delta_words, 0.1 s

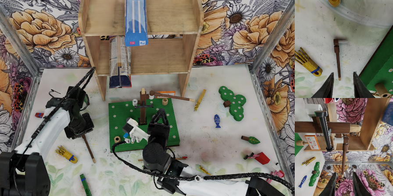R 51 661 346, 17 -1 99, -1 -100 0, 30. L -251 840 356, 2 100 8, 89 -6 45, 34. Camera 926, 1 85 53, 100 -1 0

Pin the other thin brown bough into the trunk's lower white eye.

R right 0 tipaway 0 L left 8 down 8 near 9 tipnear 4 ccw 2 tipleft 1 close 1
